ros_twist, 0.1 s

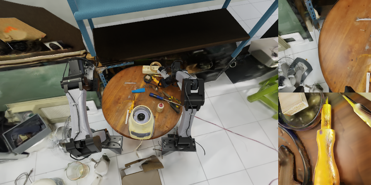R 431 -128 21, 21 50 -84, 63 -73 -28, 28. L 259 278 275, 49 0 -87, 0 -100 0, 47. Camera -138 6 958, 46 2 -89, 3 -100 -1

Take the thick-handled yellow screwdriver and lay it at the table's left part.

right_twist: {linear: {x: -0.013, y: -0.065, z: 0.095}, angular: {x: 0.06, y: 0.01, z: 0.09}}
right_gripper: {position: 0.012}
left_twist: {linear: {x: 0.068, y: -0.126, z: -0.035}, angular: {x: -0.64, y: 0.30, z: -0.06}}
left_gripper: {position: 0.048}
